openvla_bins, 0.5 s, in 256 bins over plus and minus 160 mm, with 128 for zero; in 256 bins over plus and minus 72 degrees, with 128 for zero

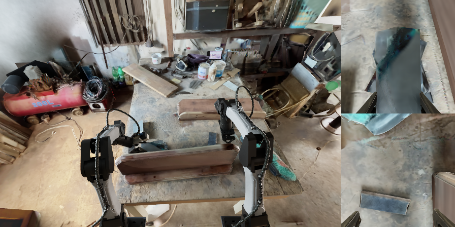R 322 126 897, 27 66 70, -2 73 -68, 92. L -152 197 915, 74 38 55, 11 75 -65, 54. Camera 872, -2 -67 -75

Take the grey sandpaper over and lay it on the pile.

128 128 128 128 128 128 255 128 128 128 127 129 128 98
